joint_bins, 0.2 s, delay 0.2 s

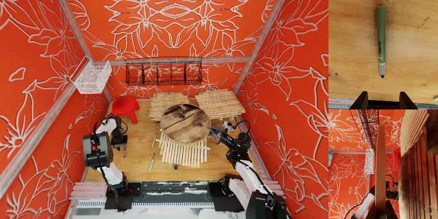R joints -9 48 16 33 -55 90, 274 -209 236, 70 71 0, 0 0 -100, 9. L joints 10 97 65 -71 0 1, 232 344 68, -23 -5 -97, 16 -99 1, 42. Camera -159 35 909, 66 2 -75, 0 -100 -3

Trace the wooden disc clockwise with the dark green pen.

128 128 128 128 128 128 0 128 127 127 129 128 128 111
